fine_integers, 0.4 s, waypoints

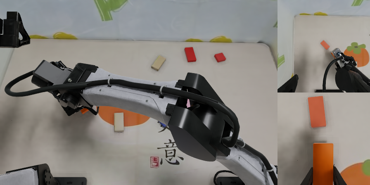R 263 228 46, 35 25 -90, 60 -80 1, 31. L 275 319 310, 43 -3 -90, -2 -100 2, 92. Camera -3 45 619, 45 -1 -89, 0 -100 2
26311,22767,4566,-27911,-9386,-6311,3127,27521,31866,31009,30362,-235,6880,9180

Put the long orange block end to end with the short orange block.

27782,24887,1545,-27211,-10869,-5988,0,27534,31864,31032,30359,-236,6897,9180
